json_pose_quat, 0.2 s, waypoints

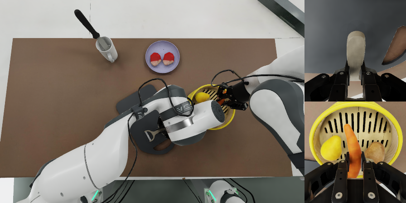R 524 -301 158, -18 19 -97, -73 -68 0, 24. L 394 -34 65, -24 45 -86, -86 -51 -3, 18. Camera 459 6 746, 12 0 -99, -1 -100 0
{"right": {"position": [0.524, -0.301, 0.158], "rotation": [0.050, -0.909, 0.397, 0.120], "gripper": 0.024}, "left": {"position": [0.394, -0.034, 0.065], "rotation": [0.144, -0.840, 0.473, 0.224], "gripper": 0.018}}

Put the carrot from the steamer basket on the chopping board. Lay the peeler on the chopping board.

{"right": {"gripper": 0.000}, "left": {"position": [0.387, -0.024, 0.038], "rotation": [0.148, -0.831, 0.472, 0.255], "gripper": 0.000}}
